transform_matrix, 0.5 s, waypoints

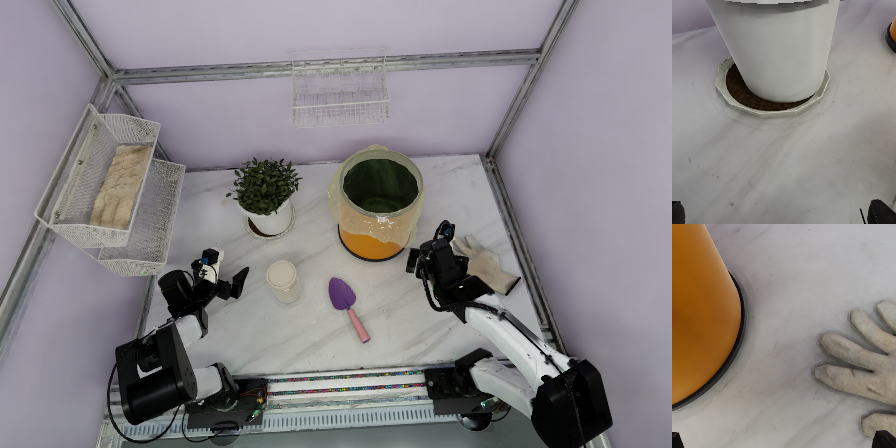R 298 -252 127, 71 -14 -69, -23 -97 -4, 95. L 328 307 83, 83 -41 -38, -44 -90 0, 95. Camera -90 11 983, 51 -1 -86, -5 -100 -2
right matrix: 0.662 -0.227 0.714 0.298 -0.184 -0.973 -0.138 -0.252 0.727 -0.040 -0.686 0.127; gripper: 0.095
left matrix: 0.337 -0.444 0.830 0.328 -0.166 -0.896 -0.412 0.307 0.927 0.001 -0.376 0.083; gripper: 0.095

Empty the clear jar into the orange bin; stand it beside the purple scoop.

right matrix: 0.794 -0.417 0.442 0.218 -0.355 -0.909 -0.219 -0.164 0.493 0.017 -0.870 0.180
left matrix: 0.128 -0.862 0.490 0.254 -0.175 -0.506 -0.845 0.251 0.976 0.023 -0.216 0.083
